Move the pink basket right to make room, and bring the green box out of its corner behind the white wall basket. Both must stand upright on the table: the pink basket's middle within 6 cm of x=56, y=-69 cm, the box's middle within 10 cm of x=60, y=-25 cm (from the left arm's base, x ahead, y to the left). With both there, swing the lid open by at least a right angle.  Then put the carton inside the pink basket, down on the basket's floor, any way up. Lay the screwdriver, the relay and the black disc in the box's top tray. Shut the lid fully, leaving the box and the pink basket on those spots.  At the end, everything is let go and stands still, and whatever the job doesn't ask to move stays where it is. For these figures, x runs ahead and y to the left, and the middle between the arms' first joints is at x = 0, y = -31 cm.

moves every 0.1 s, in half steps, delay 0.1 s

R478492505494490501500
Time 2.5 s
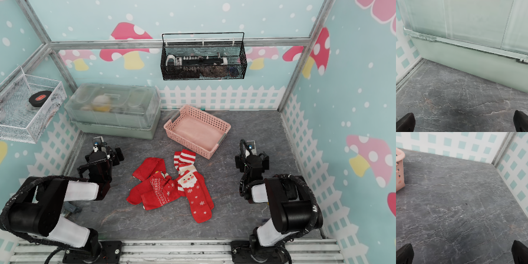C551 R562699376524535590595474484095 L394693381470527592595503531094

R455484511485482501500
R424468520477468501492
R402458526473460500492
R387466522463452500489
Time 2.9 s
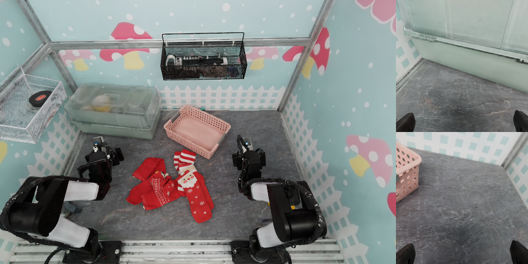C551 R552692381511541591597474500086 L394693381470527592595503531094

R376482516453446498493
R357494516444438494489
R341500516441432491492
R331524516437430486489
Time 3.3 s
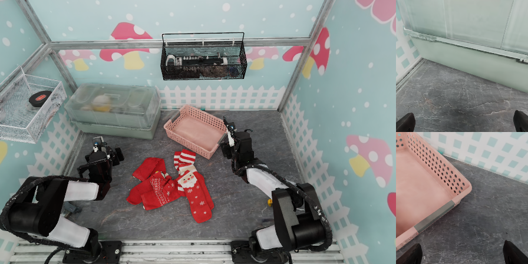C551 R533683388489554584593475529074 L394693381470527592595503531094

R330546508436430482493
R344558503441434479490
R354556501447438480493
R378548496453448481492
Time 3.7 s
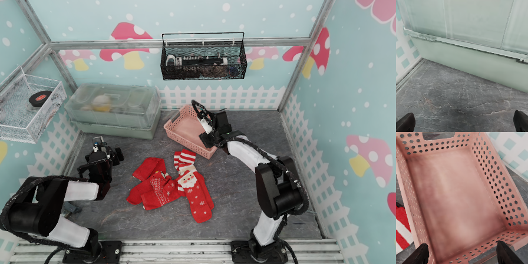C551 R506686396469573560575480563062 L394693381470527592595503531094

R395544493459454483500
R425536486467464484500
R447532480472472488500
R475528474478482489500
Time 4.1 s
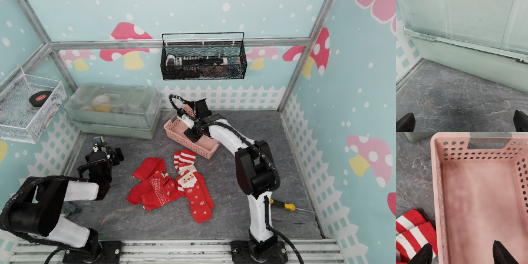C551 R491690399465583543560485579058 L394693381470527592595503531094

R489520475483488492500
R495516476487492495500
R494512482490494498500
R490510488492496498500
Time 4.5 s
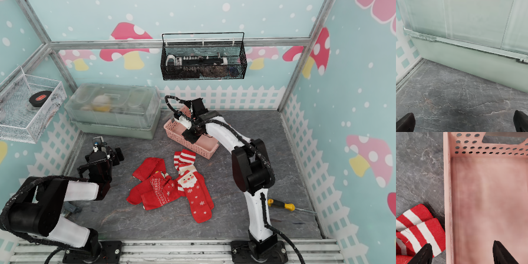C551 R491691398466586539557487581058 L394693381470527592595503531094

R490508490494496499500
R492508492
R495506493
R498504498
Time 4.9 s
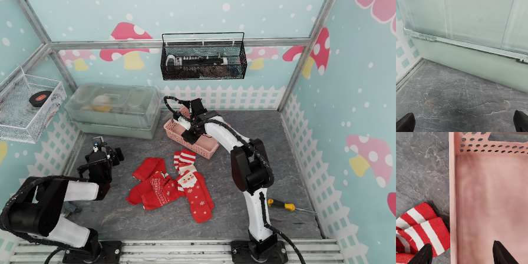C551 R490692396465587536556488582058 L394693381470527592595503531094

R500500500
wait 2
R498524500
R497550495
R497572495
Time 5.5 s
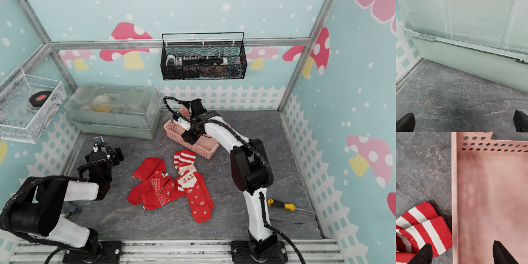C551 R490694396465587536556488582058 L394693381470527592595503531094

R499582496
R497568503
R496556507505500503500
R496532507505500503500
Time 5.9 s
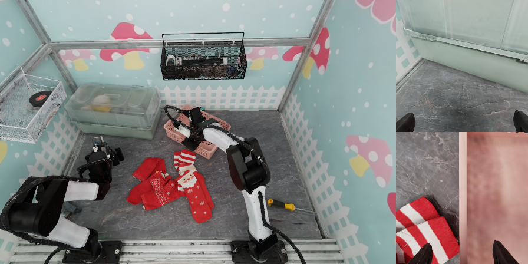C551 R490706395466588534555489583058 L394693381470527592595503531094

R496518507505500503500
R499508506
R500508502
R502510498500502500460
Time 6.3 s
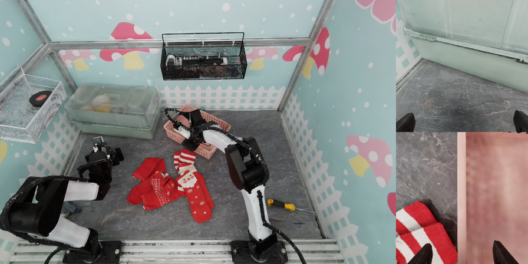C551 R489706396465587536555488582048 L394693381470527592595503531094

R503512497500502500460
R503510497500502500461
R502506498500502500481
R500500500500500500494
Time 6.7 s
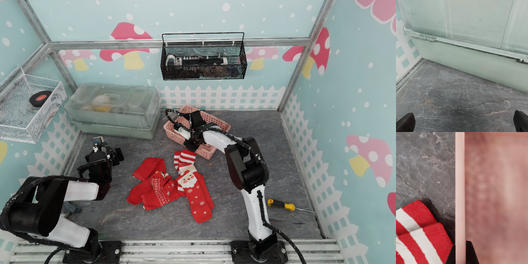C551 R490708396465587536555488582005 L394693381470527592595503531094

R502500500500500500495
R502500500500500500495
R500500500500500500495
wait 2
R502486500
R502472500
R502460500
R500448500
R500450500
R500456502
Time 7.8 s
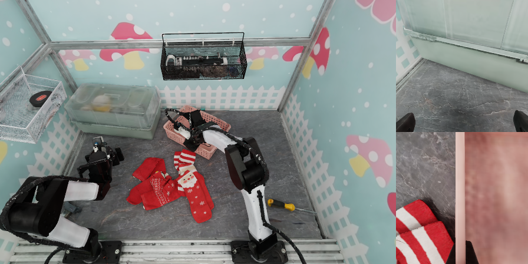C551 R490706395466588534555489583005 L394693381470527592595503531094

R499460504
R499460504
R499460504
R499460504
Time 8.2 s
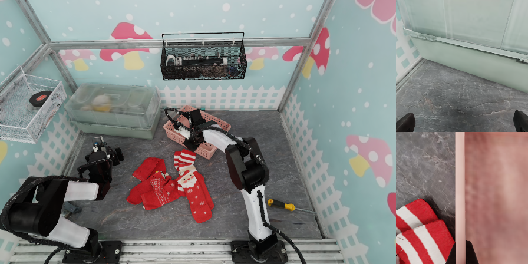C551 R490706395466588534555490583005 L394693381470527592595503531094

R499462506
R499466506505500503495
R498468508507500504495
R495472511507500504495
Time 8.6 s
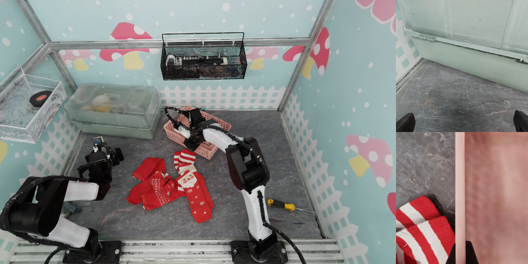C551 R490704394467589532555491583005 L394693381470527592595503531094

R495478513509502504495
R495488511507502504495
R498496510
R498500508
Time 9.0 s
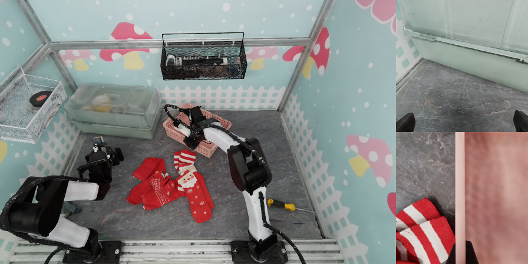C551 R490701395465587535555489583005 L394693381470527592595503531094

R499504504
R502506502
R502508500
R502508498
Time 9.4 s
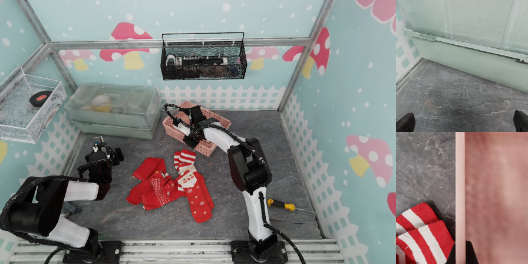C551 R489700396464586537556488582005 L394693381470527592595503531094

R505508497
R503508497
R503506497
R502504498
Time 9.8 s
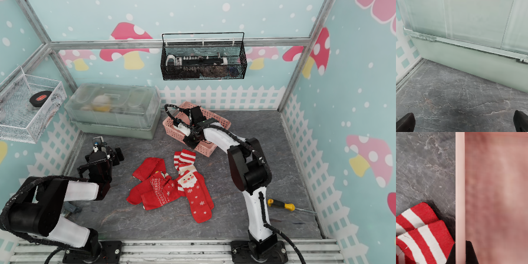C551 R489701395465586536556489582005 L394693381470527592595503531094

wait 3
R531496507498504500495
R563492514498510500496
R606486521498518500496
R643478529500524500496
